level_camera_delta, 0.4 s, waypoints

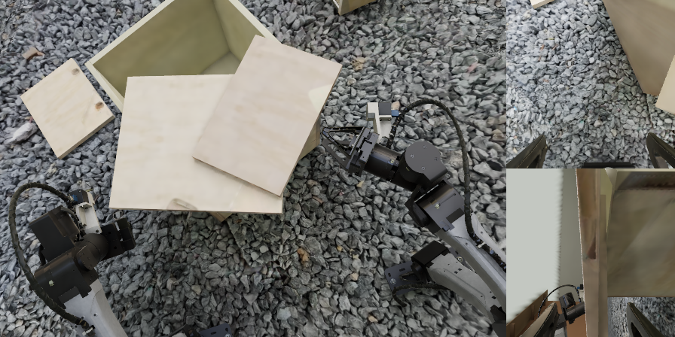R 44 802 325, -88 0 48, 2 100 4, 65. L -429 873 157, -14 89 43, 95 1 30, 93. Camera 1191, -12 94 32, 99 13 0

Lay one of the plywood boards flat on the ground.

R450502529501500499499
